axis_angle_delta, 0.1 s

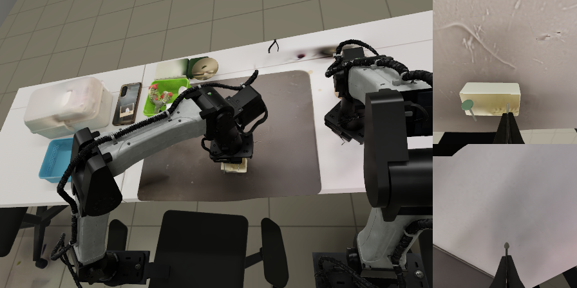R 306 -318 35, -1 0 -100, -74 -68 1, 1. L 264 -44 49, -3 1 -100, -6 -100 -1, 1. Camera -27 -189 717, 44 27 -86, 4 -96 -28

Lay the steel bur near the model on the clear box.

right gripper: 0.0
left position: 0.2 -0.1 -0.8; rotation: -0.24 -0.97 -0.01 0.8; gripper: 0.0
